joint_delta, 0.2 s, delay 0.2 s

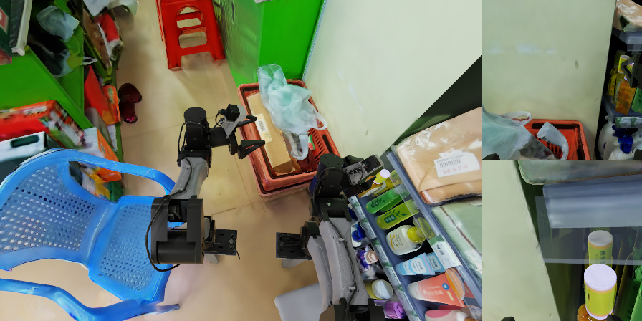R joints 2 30 18 -11 59 28, 195 -305 188, 49 -84 -21, -87 -48 -12, 58. L joints 3 67 33 26 76 7, 275 23 243, 29 -96 -6, -96 -29 4, 87. Camera -162 46 881, 47 2 -88, 6 -100 1

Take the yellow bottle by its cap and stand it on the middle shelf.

R623523578169564699501 L500500500500500500501
